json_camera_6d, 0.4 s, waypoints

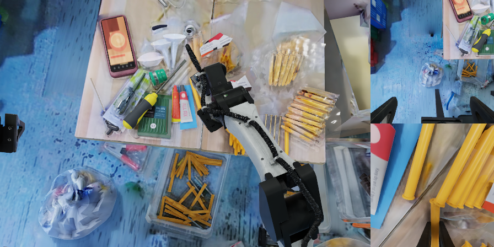R 87 -26 1017, -1 5 100, 82 -57 4, 10. L -364 2 713, 5 -14 99, 99 11 -3, 94. Camera 975, 0 -31 -95
{"right": {"position": [0.087, -0.026, 1.017], "rotation": [-0.570, -0.821, 0.036, 0.821, -0.569, 0.039], "gripper": 0.010}, "left": {"position": [-0.364, 0.002, 0.713], "rotation": [0.101, -0.984, -0.149, 0.994, 0.107, -0.034], "gripper": 0.094}}

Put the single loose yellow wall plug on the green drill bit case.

{"right": {"position": [0.063, -0.029, 0.971], "rotation": [-0.466, -0.885, 0.000, 0.882, -0.465, 0.078], "gripper": 0.000}, "left": {"position": [-0.364, 0.002, 0.713], "rotation": [0.101, -0.984, -0.149, 0.994, 0.107, -0.034], "gripper": 0.094}}
